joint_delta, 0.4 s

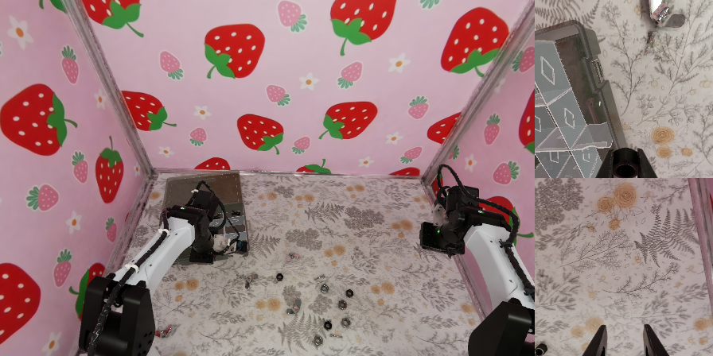R joints -13 94 81 -58 1 0, 357 -394 161, 31 -8 -95, -25 -97 0, 31. L joints -12 97 76 -60 1 81, 328 232 113, 14 -5 -99, -99 3 -14, 20. Camera -55 53 890, 67 2 -75, 3 -100 0

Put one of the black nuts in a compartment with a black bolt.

L663687766434493568480
